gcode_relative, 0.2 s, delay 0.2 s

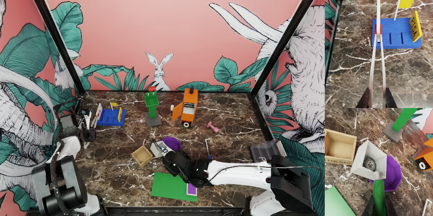R 231 13 118, 70 28 -65, 62 -70 36, 16. L 359 407 115, 67 0 -74, -3 -100 -3, 22. Camera -129 65 887, 64 -1 -77, 0 -100 2

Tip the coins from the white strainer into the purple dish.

T1 G91 G1 X1.2 Y-3.3 Z-3.4 A0.1 B0.8 C-0.5 S0.0
T2 G91 G1 X0.0 Y0.0 Z0.0 A0.0 B0.0 C0.0 S8.8
